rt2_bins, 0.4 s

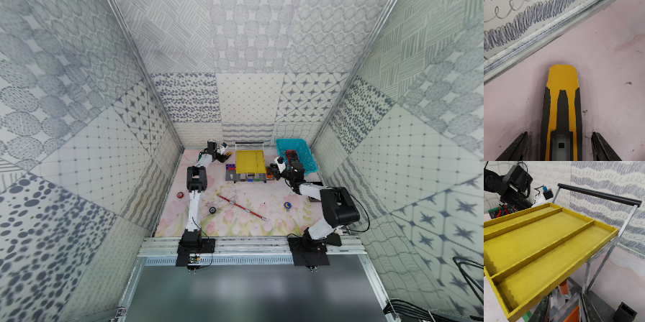R 420 -139 168, 67 70 -23, 72 -69 0, 25. L 643 194 25, 56 -47 -68, -64 -76 0, 58. Camera -113 57 887, 63 -1 -77, -1 -100 0

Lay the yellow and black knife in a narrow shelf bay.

0 128 128 128 128 128 128 184 128 128 128 129 127 128 118
